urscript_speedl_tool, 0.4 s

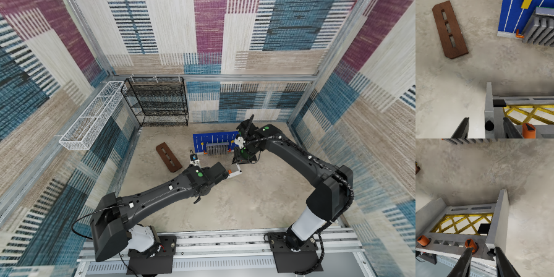R 133 626 361, -32 95 6, 94 31 10, 27. L -62 645 289, -20 81 54, 96 5 28, 41. Camera 799, -1 77 63, 100 1 0

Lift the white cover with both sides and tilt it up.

speedl(in_tool([0.000, 0.000, 0.000, 0.00, 0.00, 0.00]), a=5) # right
rq_move(181) # right
speedl(in_tool([-0.025, 0.000, 0.011, 0.01, 0.12, -0.01]), a=5) # left
rq_move(138) # left
